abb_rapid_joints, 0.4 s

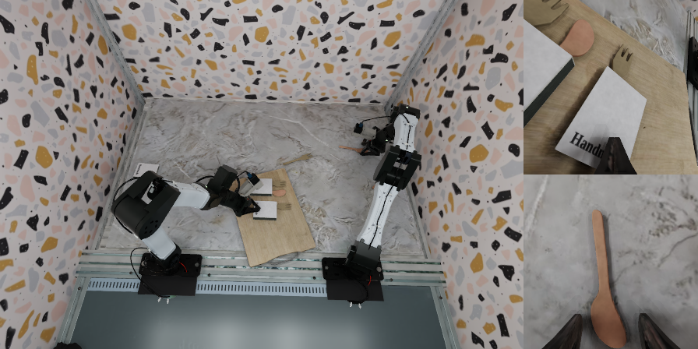R joints -21 158 150 -86 -24 -96, 493 -422 15, 10 41 -91, 96 -28 -2, 52. L joints -36 94 32 9 41 -2, 198 22 40, -2 -80 -60, -75 -39 54, 0. Camera -190 14 960, 50 -1 -87, 2 -100 2
T_ROB_R: MoveAbsJ [-21.2,158.1,150.4,-85.9,-24.5,-96.0], vmax, fine, tool0;
T_ROB_R: g_MoveTo 51.9;
T_ROB_L: MoveAbsJ [-35.6,94.2,32.0,8.7,41.2,-1.5], vmax, fine, tool0;
T_ROB_L: g_MoveTo 0.0;

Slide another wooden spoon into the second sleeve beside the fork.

T_ROB_R: MoveAbsJ [-21.3,151.6,137.7,-77.6,-24.5,-90.8], vmax, fine, tool0;
T_ROB_R: g_MoveTo 29.8;
T_ROB_L: MoveAbsJ [-35.8,94.0,31.9,7.6,39.7,-1.5], vmax, fine, tool0;
